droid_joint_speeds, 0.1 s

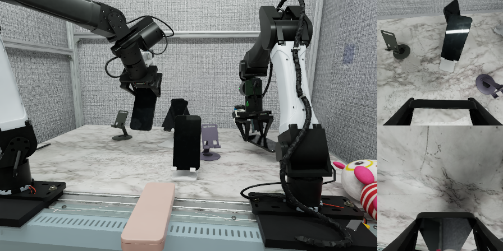R joints 6 119 91 -69 3 -24, 365 -275 62, -10 -7 -99, 50 -87 1, 73. L joints -49 82 69 -42 -29 -33, 298 84 214, 70 -7 -72, -11 -99 -2, 73. Camera -438 -124 276, 97 10 -22, 10 -100 0

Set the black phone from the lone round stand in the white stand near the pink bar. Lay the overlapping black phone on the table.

[0.00, 0.01, 0.01, 0.00, 0.00, -0.01, 0.36, 0.00, 0.00, 0.00, 0.00, 0.00, 0.00, 0.37]
